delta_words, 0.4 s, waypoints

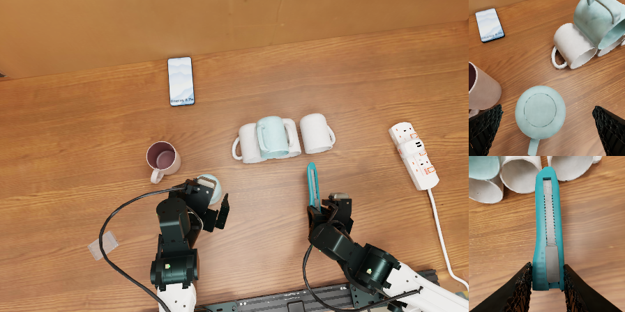R 216 880 37, -20 76 61, 97 22 5, 32. L -70 817 80, 26 68 69, 94 -2 -33, 97. Camera 957, 0 98 20, 100 0 0

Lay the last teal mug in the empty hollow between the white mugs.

R left 30 down 26 near 6 tipnear 2 ccw 5 tipleft 2 close 32 L left 19 up 20 near 10 tipaway 6 cw 18 tipright 2 open 1
